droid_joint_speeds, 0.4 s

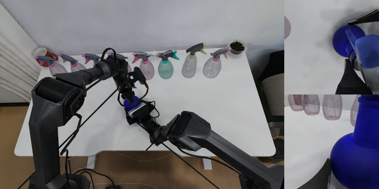R joints 55 167 -87 25 -60 -6, 375 120 28, 78 54 -30, 57 -82 -1, 84. L joints -22 129 -86 1 50 39, 383 134 129, 0 -1 -100, -90 -44 1, 33. Camera 2 -1 850, 47 9 -88, 0 -100 -10

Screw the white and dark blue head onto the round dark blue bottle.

[0.00, 0.00, 0.00, 0.00, 0.00, 0.00, 0.24, 0.00, 0.00, 0.00, -0.01, 0.01, 0.00, 0.73]
